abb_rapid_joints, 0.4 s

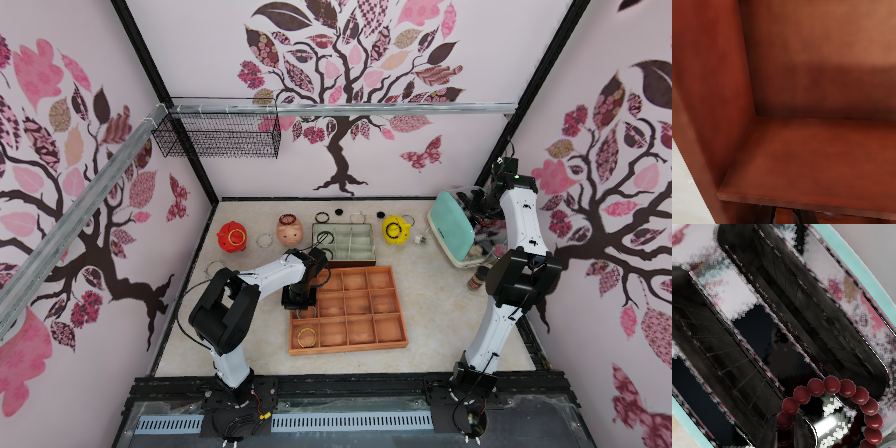R joints -15 120 125 -69 3 10, 476 -446 207, 41 -18 -90, -44 -90 -2, 11. L joints -35 102 65 -61 -2 -34, 226 162 31, -10 13 -99, 0 -99 -13, 12. Camera -123 47 883, 64 -1 -77, -1 -100 0
T_ROB_R: MoveAbsJ [-15.4,119.5,124.6,-68.6,3.5,10.5], vmax, fine, tool0;
T_ROB_R: g_MoveTo 10.6;
T_ROB_L: MoveAbsJ [-35.1,101.7,64.6,-61.4,-2.3,-34.5], vmax, fine, tool0;
T_ROB_L: g_MoveTo 12.1;

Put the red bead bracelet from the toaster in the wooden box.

T_ROB_R: MoveAbsJ [-13.3,116.7,130.0,-75.9,3.8,11.7], vmax, fine, tool0;
T_ROB_R: g_MoveTo 0.0;
T_ROB_L: MoveAbsJ [-29.3,94.8,69.9,-68.3,-2.5,-27.1], vmax, fine, tool0;
T_ROB_L: g_MoveTo 11.0;
